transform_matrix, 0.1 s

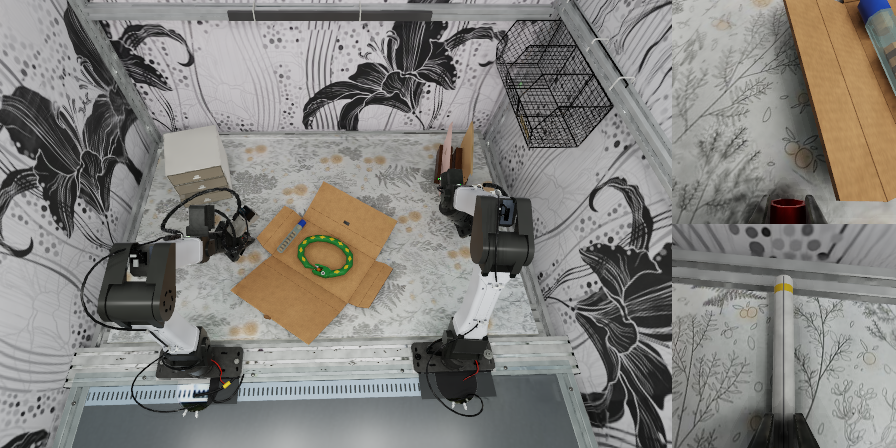R 363 -450 18, 7 -67 -74, -99 -10 0, 13. L 336 224 20, 48 -48 -73, -72 -69 -1, 20. Camera -151 1 936, 50 -3 -87, -3 -100 2
right matrix: 0.075 -0.995 0.072 0.363 -0.737 -0.104 -0.668 -0.450 0.672 -0.003 -0.741 0.018; gripper: 0.013
left matrix: 0.500 -0.721 0.480 0.336 -0.534 -0.693 -0.484 0.224 0.682 -0.014 -0.731 0.020; gripper: 0.020

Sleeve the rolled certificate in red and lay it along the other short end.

right matrix: 0.081 -0.994 0.069 0.361 -0.738 -0.106 -0.667 -0.449 0.670 0.003 -0.742 0.022; gripper: 0.000
left matrix: 0.513 -0.721 0.465 0.331 -0.538 -0.693 -0.480 0.225 0.669 -0.004 -0.743 0.023; gripper: 0.000
